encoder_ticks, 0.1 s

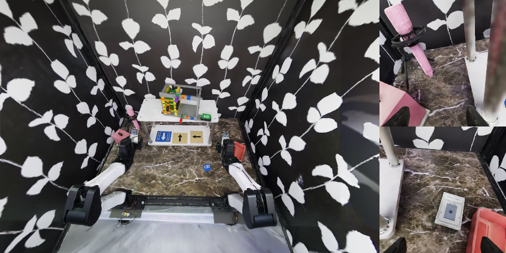R joints 6 67 32 4 14 -1, 359 -308 149, 85 -16 -50, -11 -99 13, 77. L joints -5 66 28 20 -11 12, 370 309 179, 94 11 -31, 3 -97 -24, 59. Camera -125 -57 908, 64 0 -77, 2 -100 2
2118,2806,2414,2094,2208,2040,77,1991,2801,2366,2274,1928,2179,59

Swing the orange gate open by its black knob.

2193,2732,2472,1923,2310,2103,76,1962,2723,2344,2223,1907,2245,58
